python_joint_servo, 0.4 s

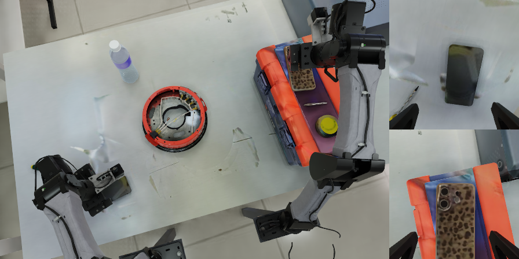R joints -17 117 135 -80 -2 -8, 450 -363 259, 44 -9 -90, -16 -99 2, 92. L joints 24 91 67 -65 9 96, 260 325 94, 7 -12 -99, -95 -31 -3, 92. Camera 153 49 949, 24 -7 -97, -26 -97 0
right.servo_j([-0.304, 2.046, 2.350, -1.402, -0.042, -0.143])
right.gripper.move(0.092)
left.servo_j([0.422, 1.583, 1.176, -1.138, 0.148, 1.674])
left.gripper.move(0.092)

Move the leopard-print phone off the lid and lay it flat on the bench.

right.servo_j([-0.309, 2.064, 2.346, -1.390, -0.034, -0.131])
left.servo_j([0.433, 1.630, 1.141, -1.116, 0.160, 1.786])
